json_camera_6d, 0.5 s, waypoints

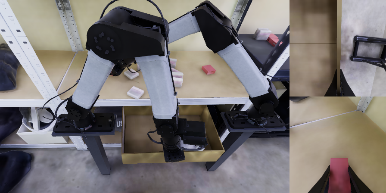R -170 -126 731, -68 24 69, 38 -70 61, 37. L 113 227 584, 21 68 70, 4 71 -70, 5. Camera 961, 2 -70 -72
{"right": {"position": [-0.170, -0.126, 0.731], "rotation": [-0.627, -0.678, -0.385, 0.376, -0.695, 0.612], "gripper": 0.037}, "left": {"position": [0.113, 0.227, 0.584], "rotation": [0.977, -0.178, -0.120, 0.043, 0.712, -0.701], "gripper": 0.005}}

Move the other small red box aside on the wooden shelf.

{"right": {"position": [-0.196, -0.123, 0.726], "rotation": [-0.588, -0.727, -0.355, 0.440, -0.656, 0.613], "gripper": 0.023}, "left": {"position": [0.113, 0.227, 0.584], "rotation": [0.977, -0.177, -0.121, 0.042, 0.712, -0.701], "gripper": 0.000}}
